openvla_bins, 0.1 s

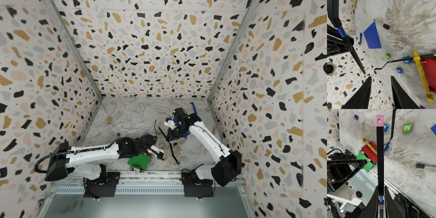R 29 194 727, -55 60 58, 75 5 66, 12. L -59 204 745, 43 -2 90, -52 81 27, 41. Camera 872, 4 -64 -76

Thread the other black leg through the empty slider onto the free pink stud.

128 128 128 128 128 128 0 128 127 129 130 128 130 111
